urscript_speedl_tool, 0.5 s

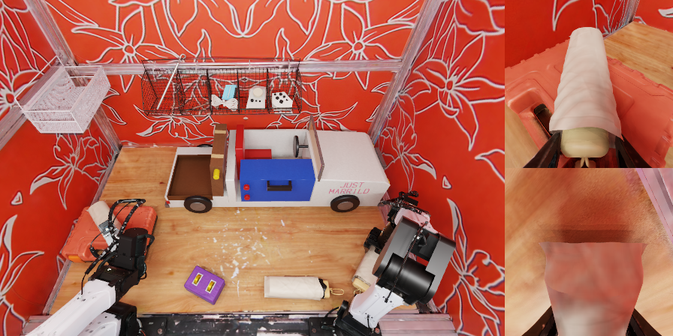R 400 848 339, -2 100 -4, 79 -1 -62, 58. L -430 781 363, -60 46 65, 73 0 68, 51. Camera 874, -1 76 65, 100 1 0

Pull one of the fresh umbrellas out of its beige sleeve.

speedl(in_tool([0.003, -0.020, -0.061, 0.02, 0.00, 0.36]), a=5) # right
rq_move(206) # right
speedl(in_tool([0.014, 0.012, -0.073, -0.04, 0.04, 0.07]), a=5) # left
rq_move(114) # left
